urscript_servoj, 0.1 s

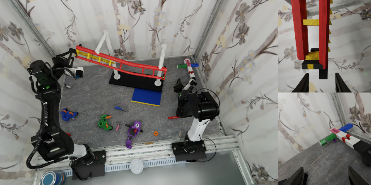R joints 1 105 22 79 18 28, 410 -350 119, 95 -29 -9, -30 -85 -42, 68. L joints 15 85 78 4 41 104, 458 310 405, 89 -44 -6, 5 24 -97, 42. Camera -129 -4 961, 50 -3 -86, -10 -99 -2
servoj([0.0125, 1.8308, 0.3907, 1.3717, 0.3071, 0.4870]) # right
rq_move(77) # right
servoj([0.2574, 1.4843, 1.3571, 0.0781, 0.7195, 1.8130]) # left
rq_move(144) # left

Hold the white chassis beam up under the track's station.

servoj([0.0253, 1.9243, 0.4721, 1.4324, 0.4652, 0.6927]) # right
rq_move(95) # right
servoj([0.2873, 1.4859, 1.3649, 0.0913, 0.6882, 1.8052]) # left
rq_move(142) # left
